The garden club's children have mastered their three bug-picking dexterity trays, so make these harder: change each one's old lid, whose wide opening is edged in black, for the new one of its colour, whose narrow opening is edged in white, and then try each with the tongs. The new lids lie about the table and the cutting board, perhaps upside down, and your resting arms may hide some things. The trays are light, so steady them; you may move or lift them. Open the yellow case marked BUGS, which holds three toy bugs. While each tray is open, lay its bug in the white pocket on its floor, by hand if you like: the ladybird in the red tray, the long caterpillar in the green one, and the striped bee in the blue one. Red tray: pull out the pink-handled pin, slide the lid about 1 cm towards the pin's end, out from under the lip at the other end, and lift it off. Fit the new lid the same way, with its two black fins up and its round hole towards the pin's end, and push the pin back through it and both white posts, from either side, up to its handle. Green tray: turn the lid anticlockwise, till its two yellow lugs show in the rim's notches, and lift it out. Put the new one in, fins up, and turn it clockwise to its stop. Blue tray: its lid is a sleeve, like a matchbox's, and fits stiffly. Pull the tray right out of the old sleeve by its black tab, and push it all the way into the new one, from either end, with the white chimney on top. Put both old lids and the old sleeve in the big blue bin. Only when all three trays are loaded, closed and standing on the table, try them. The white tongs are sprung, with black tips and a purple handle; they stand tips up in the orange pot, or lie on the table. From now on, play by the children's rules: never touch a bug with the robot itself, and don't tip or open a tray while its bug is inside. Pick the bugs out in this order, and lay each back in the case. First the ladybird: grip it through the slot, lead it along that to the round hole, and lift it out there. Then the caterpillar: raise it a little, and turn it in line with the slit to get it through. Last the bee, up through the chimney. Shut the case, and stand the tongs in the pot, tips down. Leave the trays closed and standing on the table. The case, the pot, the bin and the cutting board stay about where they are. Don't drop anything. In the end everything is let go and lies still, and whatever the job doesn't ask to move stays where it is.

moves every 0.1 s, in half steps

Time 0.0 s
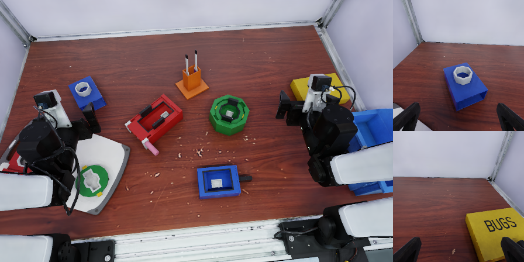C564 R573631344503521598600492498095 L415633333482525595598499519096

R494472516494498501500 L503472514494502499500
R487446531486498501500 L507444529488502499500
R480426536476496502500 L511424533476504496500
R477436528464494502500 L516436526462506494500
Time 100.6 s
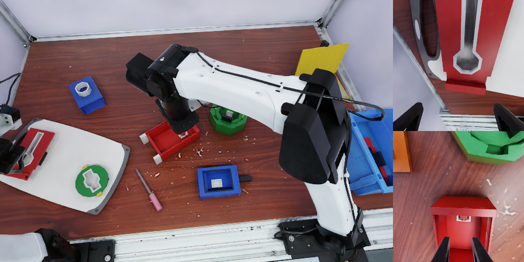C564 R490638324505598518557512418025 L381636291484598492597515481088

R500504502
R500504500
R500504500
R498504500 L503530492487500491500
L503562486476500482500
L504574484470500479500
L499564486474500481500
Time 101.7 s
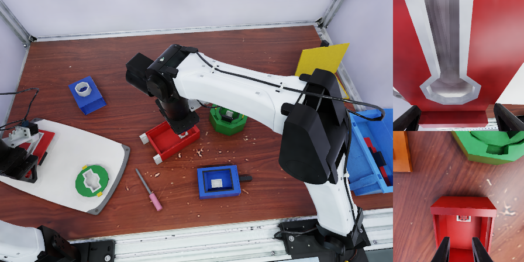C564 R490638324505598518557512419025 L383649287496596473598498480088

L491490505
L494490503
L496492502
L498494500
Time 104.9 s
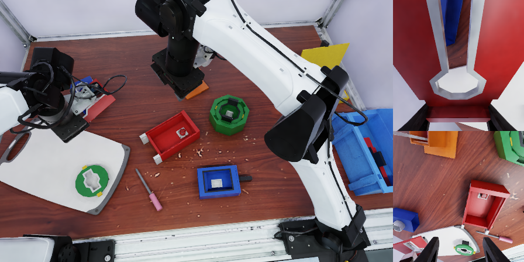C564 R486615334478597505569519430054 L416634321465589530565546440066

R514402481479432570518 L636466586570528507490
R516378475486430581513 L641462574570526501490
R519368470498432586518 L645460555571526493490
R517368470505436591511 L651456543572526485490
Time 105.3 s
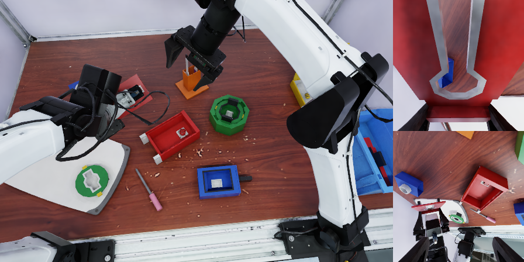C564 R492604335450586487577536447077 L439632327473576559550563441066

R511398469512444586513 L652454523571524477490
R504416480520452582508 L656448511569524471490
R497442488525462575506 L649448493566522462490
R495450493529468571500 L643448480562522458490
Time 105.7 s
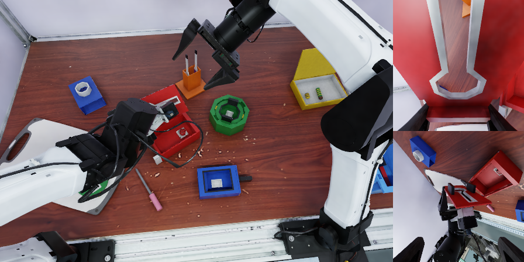C564 R496599333430568477571559462088 L463631323493561579544573448066

R499476490530474565500 L617454473555516455490
R503494488532478561500 L597458473548512457490
R509524475531482555500 L566468482540506460490
R509544467531484549500 L547478489532502463490
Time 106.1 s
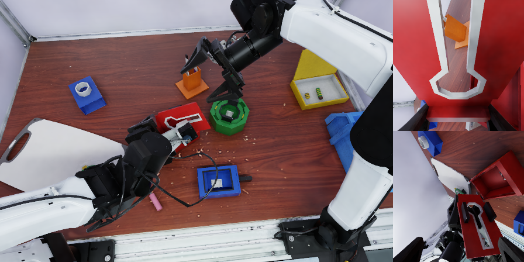C564 R500608328421556475561573470088 L476631316510547588548575454066

R508544465528488543500 L530478501523498470490
R505534470527490537500 L521478508518496476490
R497496490525494533500 L517476510514494479490
R494470501523494528500 L513482507512496483490
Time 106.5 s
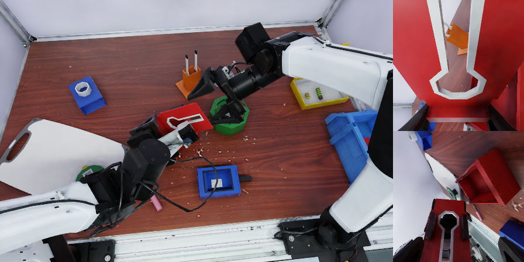C564 R502621323418551475557579475088 L478630316512541590552575459066

R491452507520496526500 L512488505507496487490
R496452502514496523500 L512490503507498489490
R498456496510496521500 L510490503505498490490
R501460494508496519500 L508490503505498490490
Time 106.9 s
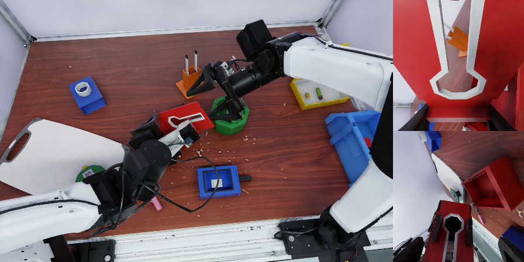C564 R501618324415548478552583480088 L479629317513539591555574461066

R499466492507496515500 L504492502505498494490
R499478494503496510500 L502496502
R499492494499498506500
hold
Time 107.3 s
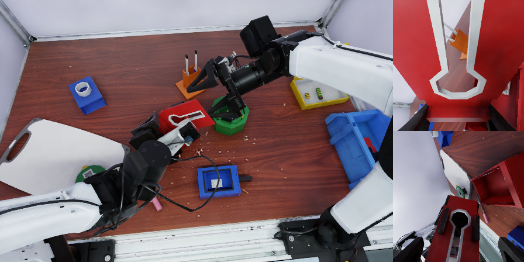C564 R501614323413544478548586483088 L480628317513537592557573463066

R500504498
hold
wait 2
R483506490489500493500
R470508483479500488500
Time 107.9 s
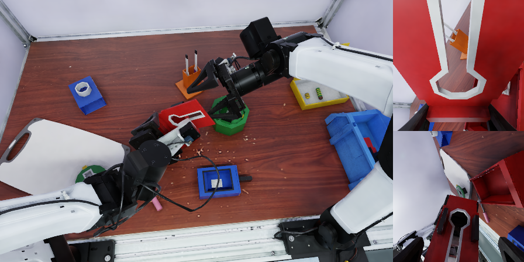C564 R500615323413543477548586481088 L480628317513537592557573463066

R470510483477500486500
R465516487477500486500
R471526493475502484500
R474534495475504484500
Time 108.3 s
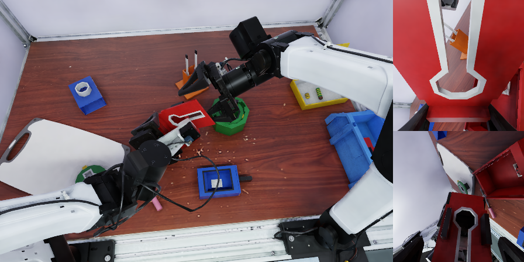C564 R496614320414543472550582474088 L480628317513537592557573463066

R476532496477502484500
R482526498485502486500
R482524500487502487500
R482526500487502487500
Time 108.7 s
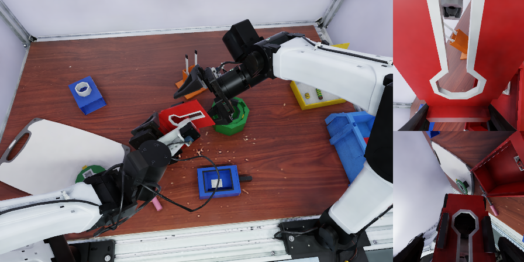C564 R494615319416544469553579468088 L480628317513537592557573463066

R480530500487502487500
R480532500487502487500
R484528500489502487500
R487524505493502489500
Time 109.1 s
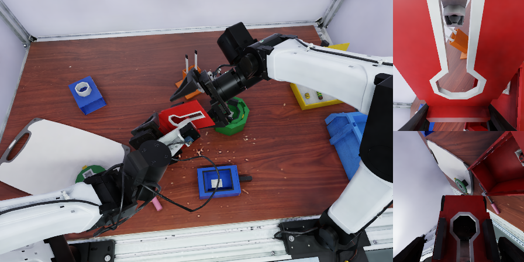C564 R492616317417544467554576464088 L479628317513537592557573462066

R491522507497502492500
R493522507497500492500
R493522507499500492500
R493522507499500492500
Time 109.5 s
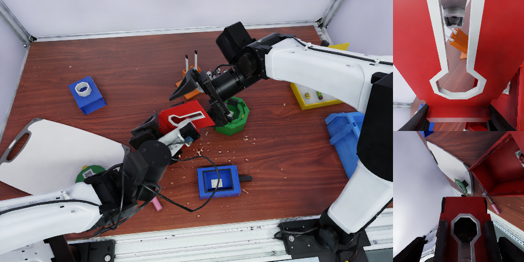C564 R491617318417545467555575464088 L479628317513537592557573462066

R496518504499500492500
R498512500499500494500
R500506500
hold
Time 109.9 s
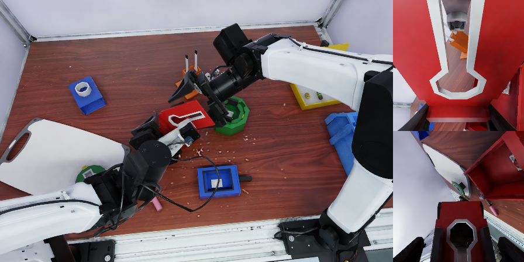C564 R491619318418547466557573463088 L479629317513537592557573462066

R500500500500500500466
R500500500500500500466
R500498500500500500482
R498498500500500500492
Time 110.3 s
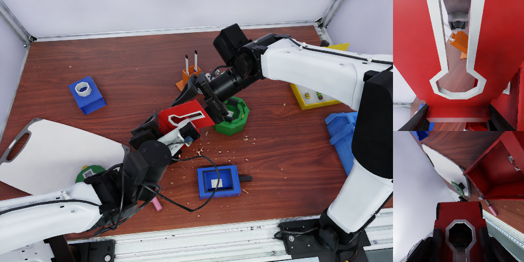C564 R491619318418547466557573463063 L479628317513537592557573463066

R498498500500500502492
R498498500500500500492
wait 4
L502500498498500500520
L502500498500500500520
L502500500500500500515
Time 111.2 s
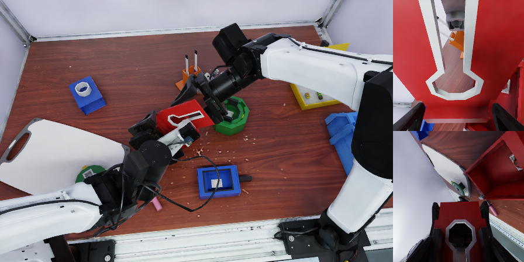C564 R490619318419547466558573463063 L479629317513537592557573462084

hold
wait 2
L499488472502506484500
L494476443505510472500
L490466421506514458500
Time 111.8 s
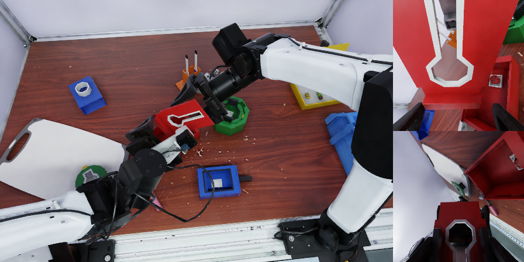C564 R490619318419547466558573463063 L479628311518536591559570460085

L492454419509514451500
L495468449504508462500
L498484476500502478500
L498496496499498490500
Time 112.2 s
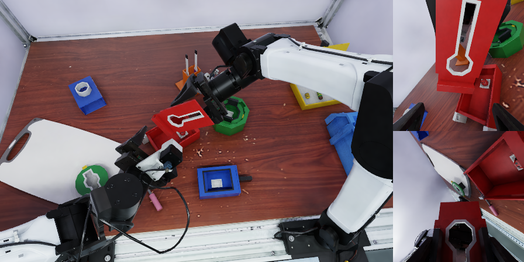C564 R490619318419547466558573463063 L478623303529529591568561459085

L496502498
L496502500
L496502500
L496502500
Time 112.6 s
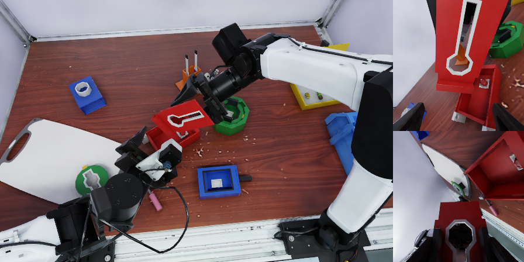C564 R490619318419547466558573463063 L478623303529529591569560459085

hold
hold
hold
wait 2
L493480505498496500500
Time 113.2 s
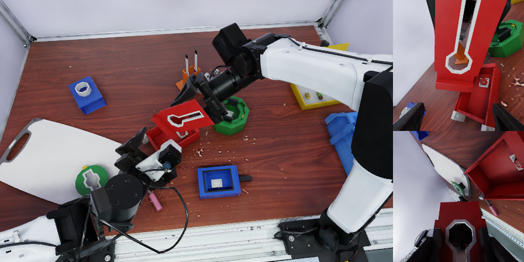C564 R490619318419547466558573463063 L478623303529530591569560459085

L487464511494492499500
R500492500508496505490 L469454529486486501500
R496484502515492508490 L453454548478478502500
R492480501533482515490 L418472558460470502500
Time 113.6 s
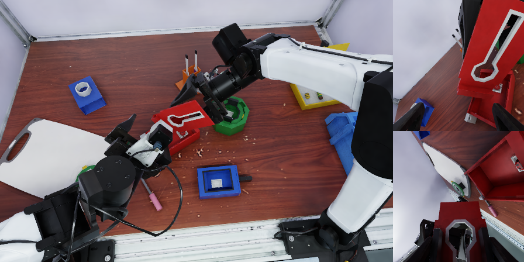C564 R490619318419547466557575467063 L472614309520532592575555464085

R486476503550472521490 L396492556446466501500
R479474506568464529490 L371504542436462494500
R475478506579456534490 L361514521429460485500
R472488503587452537490 L358524492424456474500
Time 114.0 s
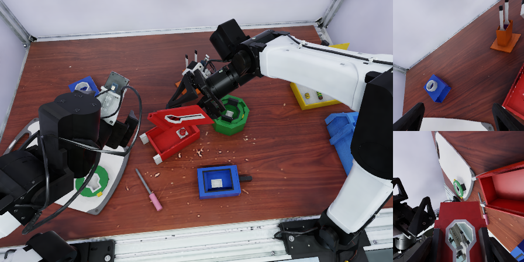C564 R488617318418546467549587500063 L449608320499553585587542475085

R471496505591452537490 L360528470423454464500
R471498507595450539490 L375526445426450455500
R469498509597450540490 L386520431431448447500
R471502509597450540490 L419514424441454446500
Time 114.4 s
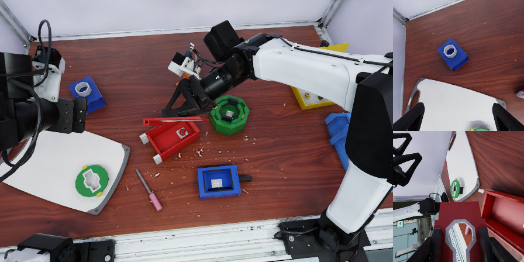C564 R485618318418546466528584546063 L424608317487577563598518498085

R469502511597452540490 L441510424451460447500
R469500511598452542490 L482512440466478460500
R469502509598452542490 L504512460476492474500
R469506507597452540490 L518508476485502484500
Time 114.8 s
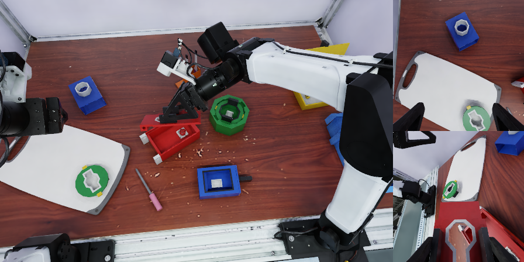C564 R482619319417544467498558582063 L418609309493587549599502512085

R469512505597452538490 L515502487491504491500
R472516503595452537490 L511496493495504493500
R472518503595452537490 L508494497496502496500
R474520501595454537490 L506496499
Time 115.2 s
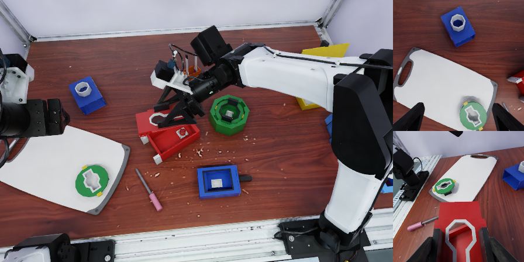C564 R478621319416544467470515594063 L419609308495588547599499511085

R474522501595454537490
R476524498585458534490
R478524498577464530490
R484526498560472524490
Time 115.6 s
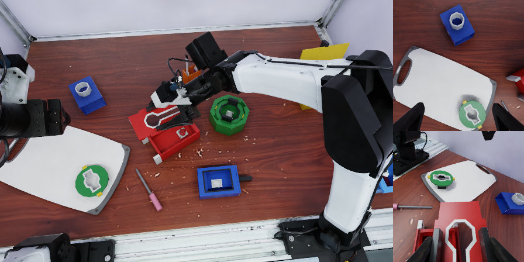C564 R475625319416543467453471583063 L419609308496588546599499511085

R488526499546478519490
R490518501529486511490
R494512497518492506490
R496506496508496503490
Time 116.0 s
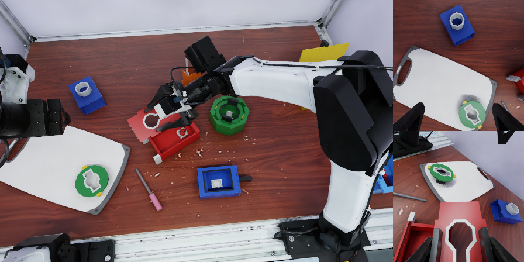C564 R474627319415542468450456574063 L419609308496588546599499511085

R496506496
R499506494
R499506494
R499506494
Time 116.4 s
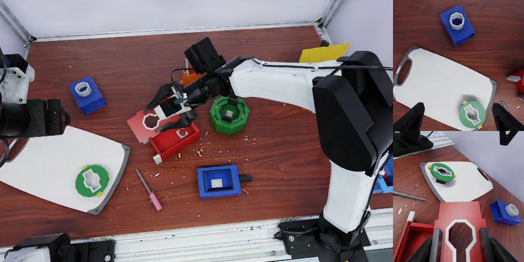C564 R474628319415542468449454573063 L419609308496588546599499511085

hold
hold
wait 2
R512506485494502495490
R523512470491504491490
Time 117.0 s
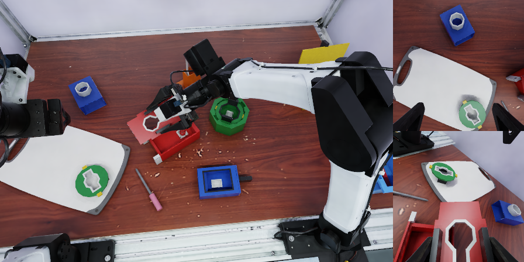C564 R474630317416543467449457574063 L419609308496588546599499511085

R523510470491504491490
R516496475494502495490
R510480485498502500490
R507476489
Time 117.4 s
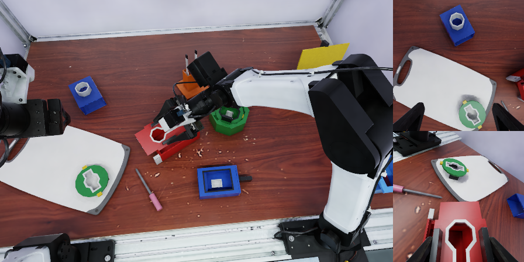C564 R478635313418546465447465577063 L419609308496588547599499511085

R505484492500502500490
R500486498500502502490
R498488500500500502490
R498488500
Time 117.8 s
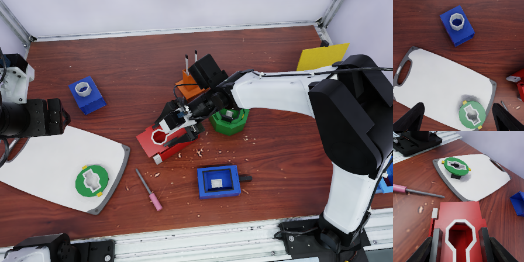C564 R478636312419546465447466578063 L419609308496588547599499511085

R498494500500500500490
R498500500
R498504500496500500490
R500510500
R500508498
R500504498
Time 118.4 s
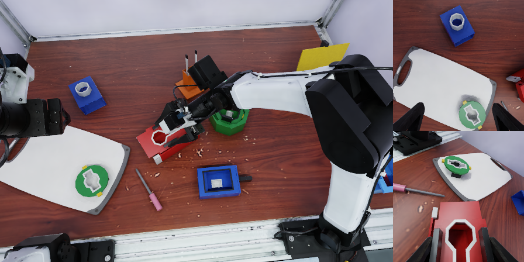C564 R478637312419547465447467578063 L419609308496588547599499511085

hold
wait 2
R505502490494500497490
R512506481490500495490
R514508479487498493490
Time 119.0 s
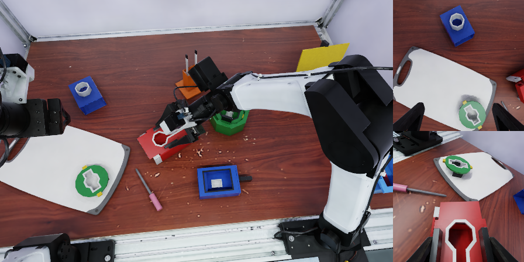C564 R478638312419547464447468579063 L419609308496588547599499511085

R512504479485498490490
R512504481483498488490
R512506483479498486490
R511506489479500486490
